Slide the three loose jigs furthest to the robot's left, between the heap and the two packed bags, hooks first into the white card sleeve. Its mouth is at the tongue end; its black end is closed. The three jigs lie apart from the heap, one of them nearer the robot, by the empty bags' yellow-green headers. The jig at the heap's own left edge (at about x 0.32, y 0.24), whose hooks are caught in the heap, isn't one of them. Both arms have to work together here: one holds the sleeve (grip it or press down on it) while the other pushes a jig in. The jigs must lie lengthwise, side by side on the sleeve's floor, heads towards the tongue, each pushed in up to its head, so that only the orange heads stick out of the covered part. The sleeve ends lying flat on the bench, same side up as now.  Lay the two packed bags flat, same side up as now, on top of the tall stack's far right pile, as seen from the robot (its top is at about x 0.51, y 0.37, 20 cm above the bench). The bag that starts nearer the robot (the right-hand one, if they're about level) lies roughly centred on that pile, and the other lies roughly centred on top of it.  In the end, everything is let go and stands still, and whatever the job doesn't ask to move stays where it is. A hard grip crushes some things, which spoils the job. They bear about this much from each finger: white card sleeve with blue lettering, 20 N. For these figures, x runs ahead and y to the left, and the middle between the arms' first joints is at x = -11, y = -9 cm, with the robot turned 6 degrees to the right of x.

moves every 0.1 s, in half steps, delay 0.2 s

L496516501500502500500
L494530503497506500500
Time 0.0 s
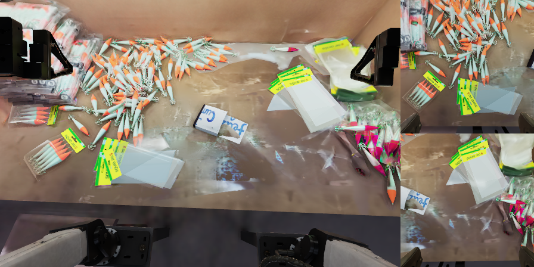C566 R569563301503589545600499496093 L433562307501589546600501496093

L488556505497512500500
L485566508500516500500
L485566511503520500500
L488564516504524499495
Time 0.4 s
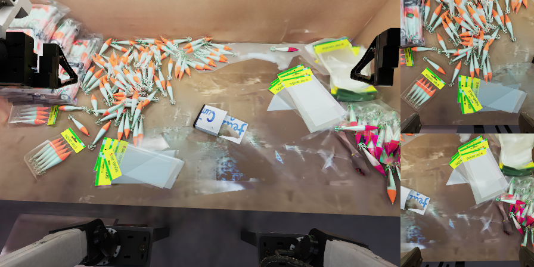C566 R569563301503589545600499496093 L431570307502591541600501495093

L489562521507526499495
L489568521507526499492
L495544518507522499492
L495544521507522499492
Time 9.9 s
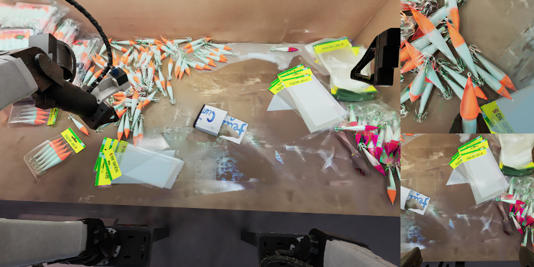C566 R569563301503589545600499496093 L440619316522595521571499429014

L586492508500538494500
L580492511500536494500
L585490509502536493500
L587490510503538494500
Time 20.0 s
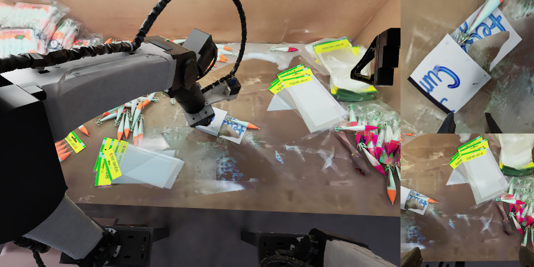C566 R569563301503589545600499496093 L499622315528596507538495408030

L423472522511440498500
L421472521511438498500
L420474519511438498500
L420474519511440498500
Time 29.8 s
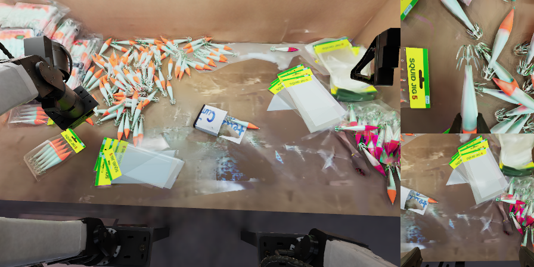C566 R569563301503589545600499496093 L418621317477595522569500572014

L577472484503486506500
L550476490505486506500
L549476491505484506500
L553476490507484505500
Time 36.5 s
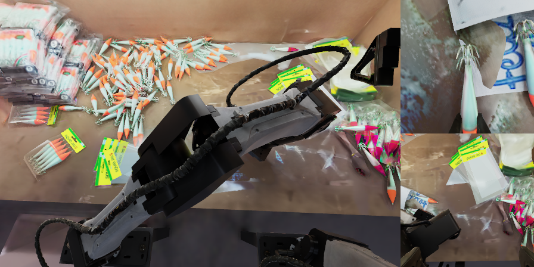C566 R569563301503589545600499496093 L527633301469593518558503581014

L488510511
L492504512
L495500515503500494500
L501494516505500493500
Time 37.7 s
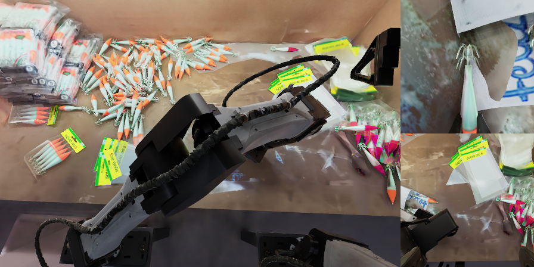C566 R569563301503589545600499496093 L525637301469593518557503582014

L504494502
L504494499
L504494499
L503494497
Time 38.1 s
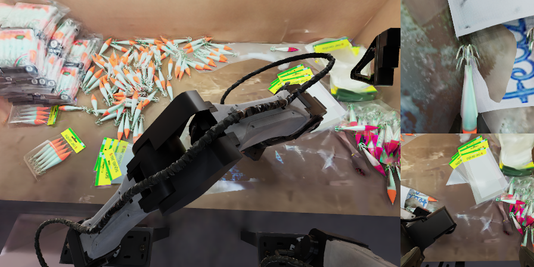C566 R569563301503589545600499496093 L525637302470594518557502582014

L503494497
L503494497
L500496497
L500496497
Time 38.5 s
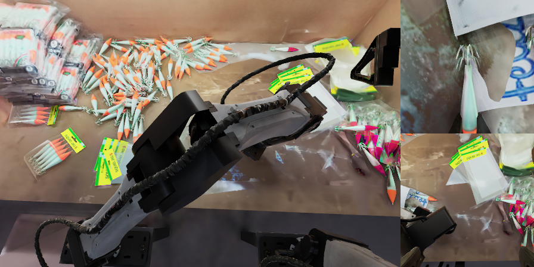C566 R569563301503589545600499496093 L526637303471594519557501582014

L500496497
L500496497
L499496499
L499498499
hold
hold
L499498499499500501514
L499498499500500500508
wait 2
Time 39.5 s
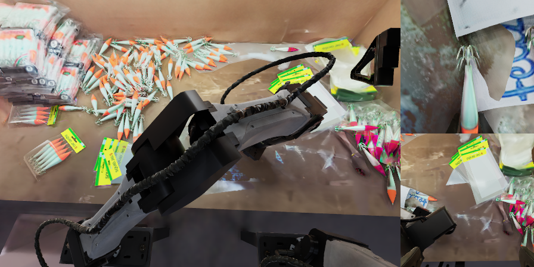C566 R569563301503589545600499496093 L525637303470594519557502582022

hold
hold
hold
hold
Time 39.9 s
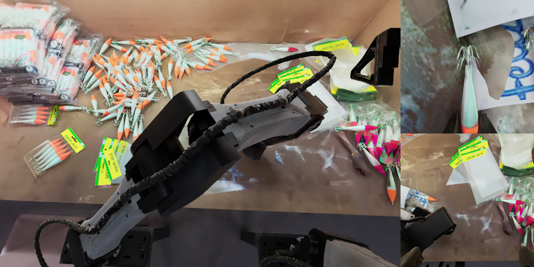C566 R569563301503589545600499496093 L525636303471594519557501582023

hold
L500494500
L500486500
L487460504
L474434507501498501500
L447414513503496503500
L420406522503494506500
L400430527502490509539
L390460525501490510539
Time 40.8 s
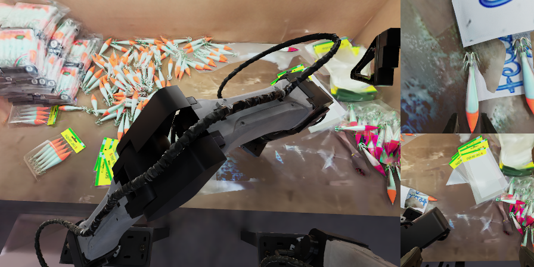C566 R569563301503589545600499496093 L523626303472594520557499582023

L399486519499490511522
L407502520499490511500
L417504527503488506500
L415506529504488504500
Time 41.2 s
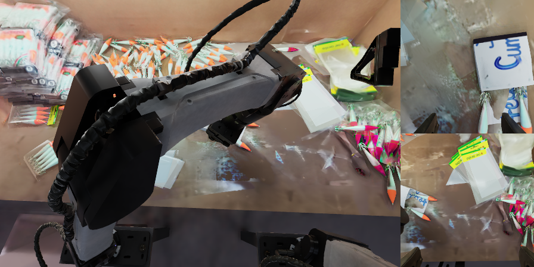C566 R569563301503589545600499496093 L506618306468593518551500586061

L442504526506492503500
L444502527507490502500
L439504528506490503500
L421506526504486504500
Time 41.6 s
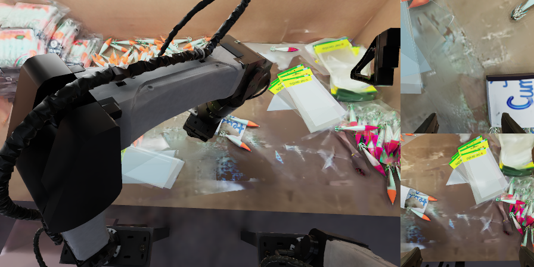C566 R569563301503589545600499496093 L493617309465592516544501590061

L438504524504488504500
L438502524506488503500
L437504525506488503500
L421506526504484504500
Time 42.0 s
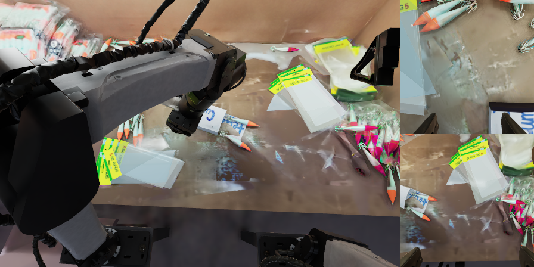C566 R569563301503589545600499496093 L482617312462592514537500593061

L437504525504486504500
L435504524504486504500
L432506524504486504500
L420506525503484506500
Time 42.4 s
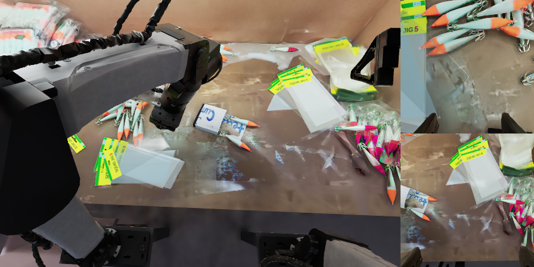C566 R569563301503589545600499496093 L471617315460591512528499596061

L435504524503488506500
L437504523503488506500
L431504522503488506500
L418504523503484506500
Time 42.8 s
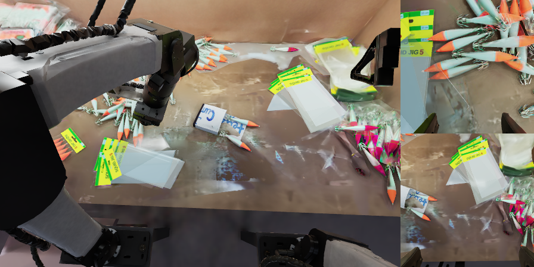C566 R569563301503589545600499496093 L460616318458590509519499598061

L433504521503486506500
L433504521503488506500
L431504522503490506500
L420504525503488506500
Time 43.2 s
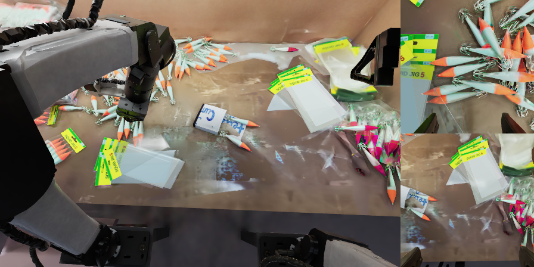C566 R569563301503589545600499496093 L449616320456590506510498600061

L433504521501490504500
L434504522500492506500
L431504525501492507500
L418504532503490506500
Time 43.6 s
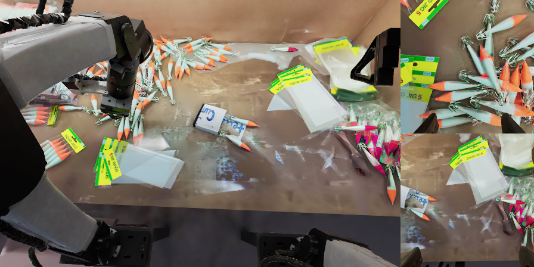C566 R569563301503589545600499496093 L438616322455589503502498600061

L433504531503492506500
L435512532501492507500
L431522534501492507500
L421530535498490507500
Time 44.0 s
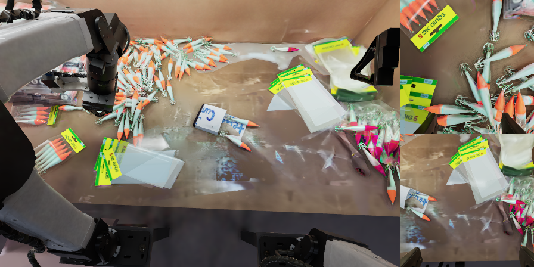C566 R569563301503589545600499496093 L427615324454589501495497600061

L434528528498490507500
L443530530498492507500
L453532529500494506500
L453534529500494506500
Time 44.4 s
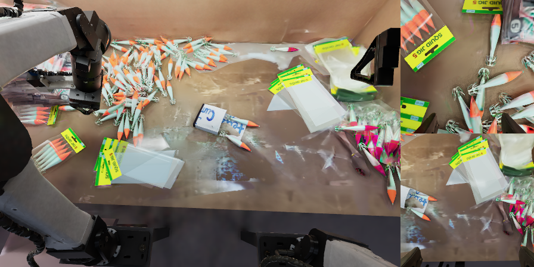C566 R569563301503589545600499496093 L417616327453588498489497599061

L451534523500494506500
L455532522500494506500
L465528524
L472528523
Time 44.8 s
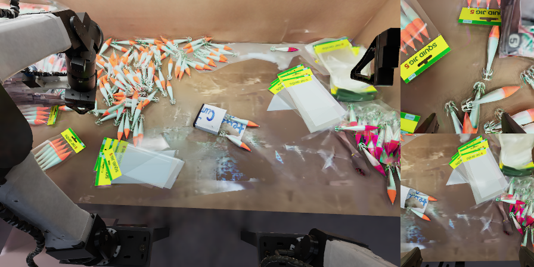C566 R569563301503589545600499496093 L412619328452588496486497599061

L474526521498498504500
L474526519
L471526519498496504500
L471528516498496504500
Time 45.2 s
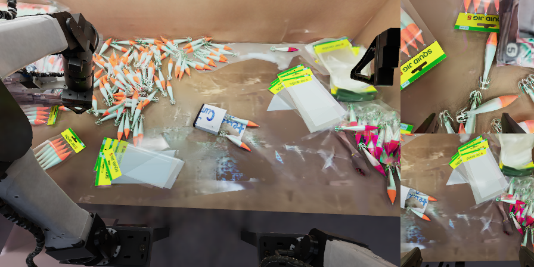C566 R569563301503589545600499496093 L409620330452587496484496599061

L477524516
L484522515
L488520514
L488520514
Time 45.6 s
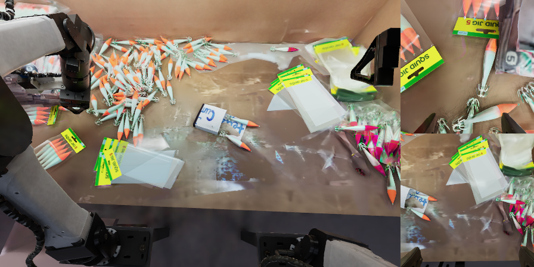C566 R569563301503589545600499496093 L406621330452587495483496598061

L488520514
L490520512
L490518509
L493510504
L494502503
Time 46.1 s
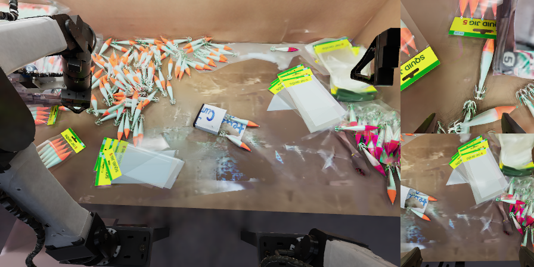C566 R569563301503589545600499496093 L405623331451587495483496598061

hold
hold
hold
hold
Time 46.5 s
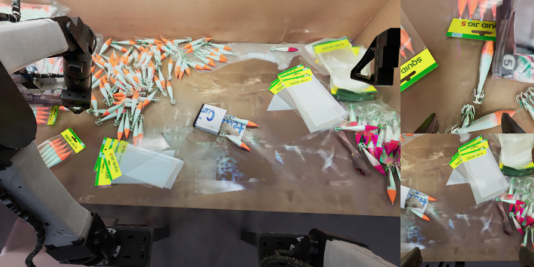C566 R569563301503589545600499496093 L405624332450586495483496598061

L496510498
L492522497
L483540496
L478556491
L482556486
L486550491
L490540495
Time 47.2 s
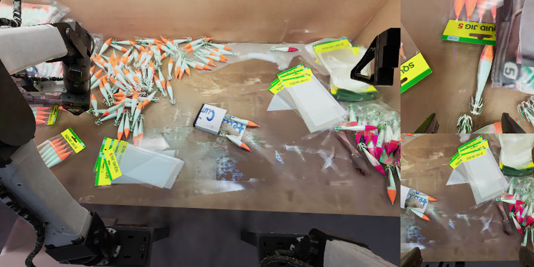C566 R569563301503589545600499496093 L402628332450586495482495598061

L492536497
L495532491
L496528490
L499526490
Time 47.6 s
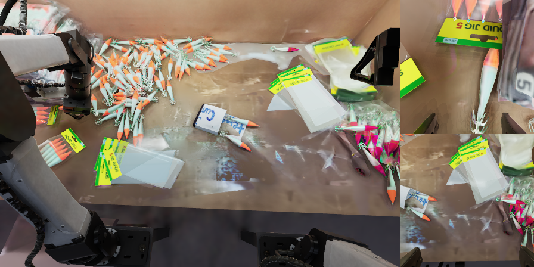C566 R569563301503589545600499496093 L399633332450586495482495598061

L501520489
L502518487
L502516487
L505514487
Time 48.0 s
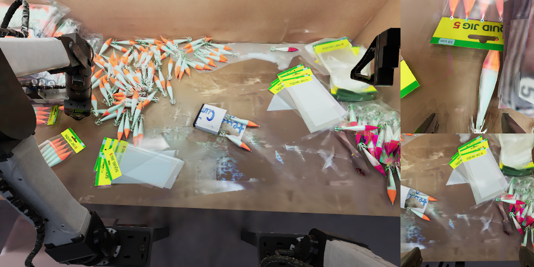C566 R569563301503589545600499496093 L398635332450586496482494598061

L503514486496500498495
L503512489496500498495
L502508493497500500492
L501504499499500499492
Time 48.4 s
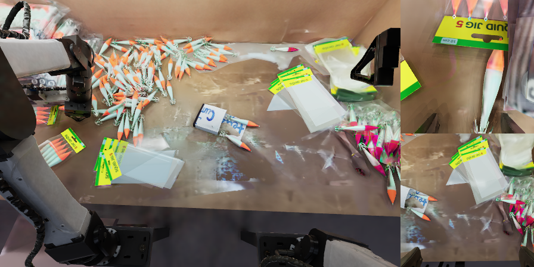C566 R569563301503589545600499496093 L399636331450586495483495598058

L501500499500500500492
L501500499500500500492
L501500499500500500492
L500500500500500500492
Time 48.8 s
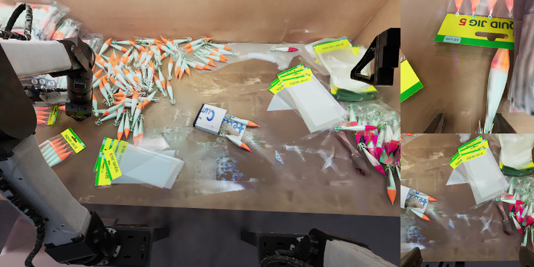C566 R569563301503589545600499496093 L399637331450586494483496598047

L502498496501500499492
L500498492501500499492
L501498489501500499492
L501498486501500499492
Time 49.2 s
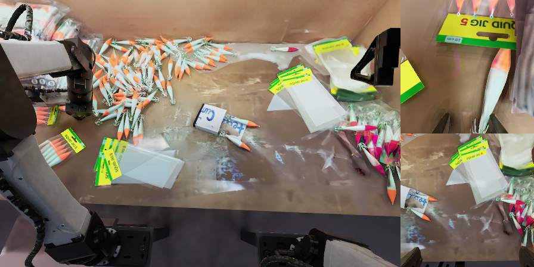C566 R569563301503589545600499496093 L399637330450586494483497598036

L501498489501500499492
L499498493501498499492
L499498496501498499492
L499496499501498499492
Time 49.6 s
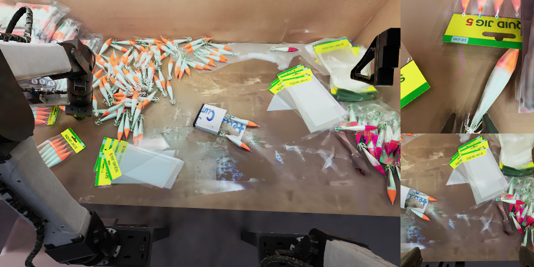C566 R569563301503589545600499496093 L399637329450586494483497599024

L499498499501498499492
L500496500503498497494
hold
hold
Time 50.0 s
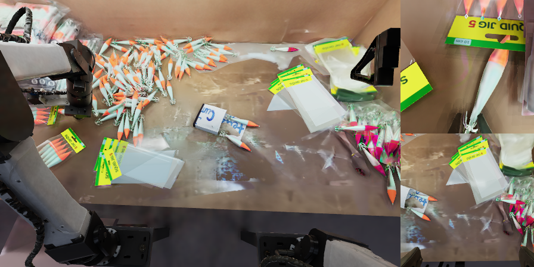C566 R569563301503589545600499496093 L399637328449586494483497598016

hold
L501496501501500499506
L501498501
L503498500
L503498500
L503496494501498499500
L506496489501496499500
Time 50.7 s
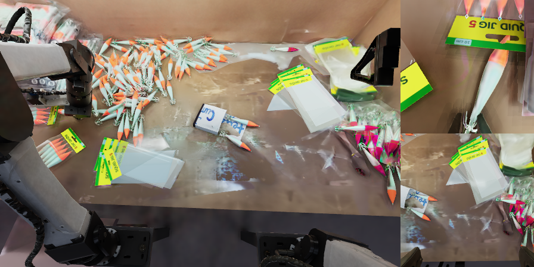C566 R569563301503589545600499496093 L399637328450586494483497598015

L509496481500490500500
L514494474500486500500
L514494474499486501500
L515494472499488501500
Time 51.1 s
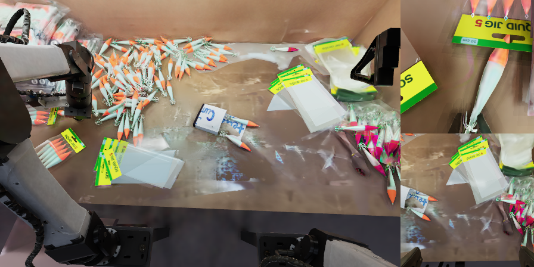C566 R569563301503589545600499496093 L399637327450587494480496598015

L512494481499492501500
L510494488
L507494493499498501514
L506492495496498501514
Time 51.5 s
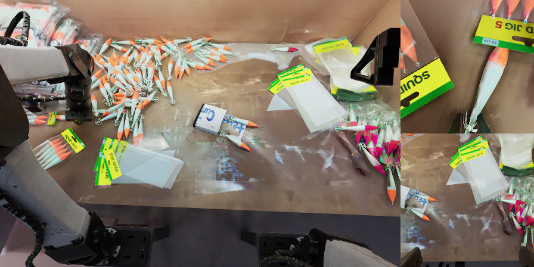C566 R569563301503589545600499496093 L400637324451587491474495597015

L507494496496500501509
L506494497
L496494504499510501500
L484494509500518503500
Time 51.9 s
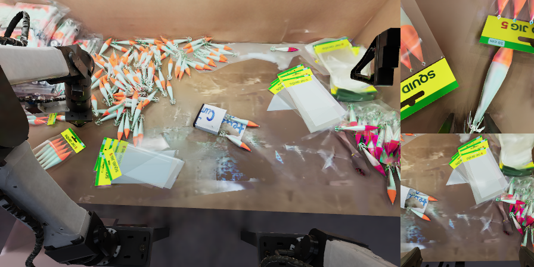C566 R569563301503589545600499496093 L400637323452587490473497596028

L471494513500530503500
L463494515501538504500
L461494517501534504500
L462496521501532504500
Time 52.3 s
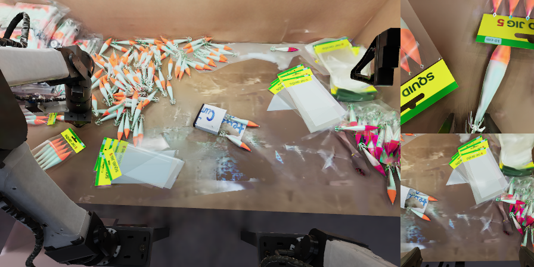C566 R569563301503589545600499496093 L399637323451587492481498598028

L471496524503530503500
L474496521503530503500
L474496519503528503500
L475496517503524503500
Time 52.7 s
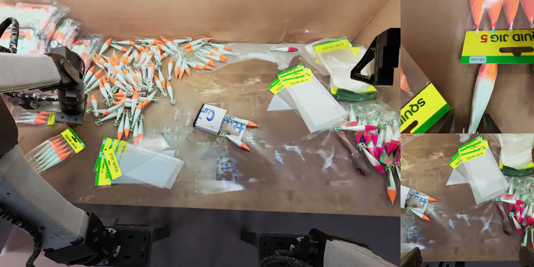C566 R569563301503589545600499496093 L395637323450587498494500600028

L478498517503520503500
L479500516504520502500
L484500515504514502500
L487502512504510502500
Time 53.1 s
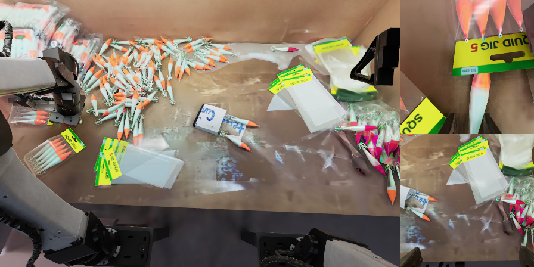C566 R569563301503589545600499496093 L393637324450587501504501600028

L488500511504506502500
L490502509504504502500
L490502509504504502500
L490502509504504502500
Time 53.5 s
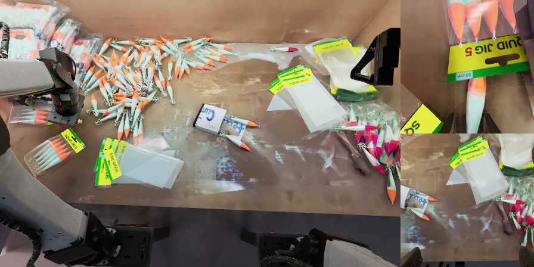C566 R569563301503589545600499496093 L392637324450587503508501600028

L493502507
L496502504
hold
hold
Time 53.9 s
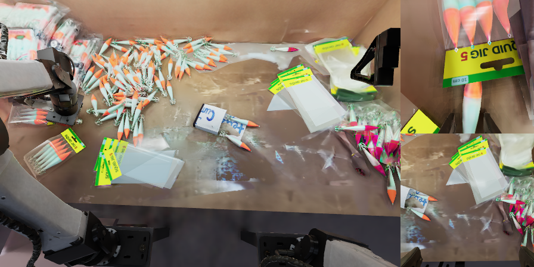C566 R569563301503589545600499496093 L391637325450586506510499600028

hold
hold
hold
L501502499500498500495
